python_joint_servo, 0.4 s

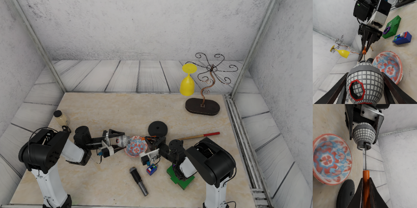R joints 35 107 25 76 -18 -82, 319 -24 120, 61 79 -11, 20 -3 98, 13. L joints -9 111 30 71 70 67, 312 97 120, 18 -98 -6, -54 -5 -84, 64. Camera -131 -80 895, 66 2 -75, 2 -100 -1
right.servo_j([0.603, 1.868, 0.429, 1.322, -0.322, -1.426])
right.gripper.move(0.013)
left.servo_j([-0.152, 1.943, 0.517, 1.239, 1.219, 1.170])
left.gripper.move(0.064)

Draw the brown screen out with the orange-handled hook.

right.servo_j([0.654, 1.883, 0.471, 1.303, -0.260, -1.421])
right.gripper.move(0.000)
left.gripper.move(0.054)
